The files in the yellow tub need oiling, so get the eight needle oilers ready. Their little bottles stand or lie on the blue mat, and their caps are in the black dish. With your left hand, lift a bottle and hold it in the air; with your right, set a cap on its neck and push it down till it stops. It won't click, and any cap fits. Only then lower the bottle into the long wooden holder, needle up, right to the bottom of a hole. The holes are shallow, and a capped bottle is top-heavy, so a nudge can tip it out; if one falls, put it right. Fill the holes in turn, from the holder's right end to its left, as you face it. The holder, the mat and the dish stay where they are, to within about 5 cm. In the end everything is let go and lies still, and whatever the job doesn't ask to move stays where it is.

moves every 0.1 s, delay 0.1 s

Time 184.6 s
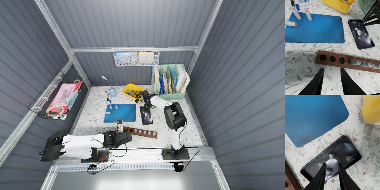C551 R502711373474595515551501586027 L460702325507574566599488502041

L467513527468473493500
L470515529469473489500
L473513531471474486500
L473510531473473483500
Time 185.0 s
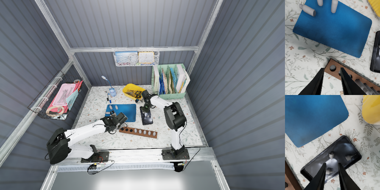C551 R502711373474595515551501586027 L448704338495590542590485542041

L473508531474472482500
L473504529475471480500
L473502528476470479500
L472500525476468478500
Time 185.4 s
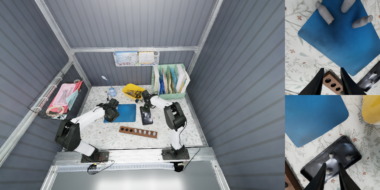C551 R502711373474595515551501586027 L436706354501598520566484573041

L472498523477467478500
L471498521478467478500
L471497520478467479500
L472500517482472482500
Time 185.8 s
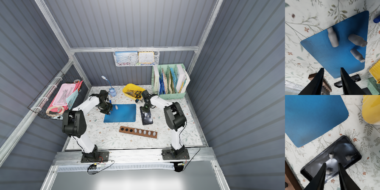C551 R502711373474595515551501586027 L423706367516598506532489594041

L474503516485476484500
L483507504489485490500
L491510499492491494500
L499507493494496496500
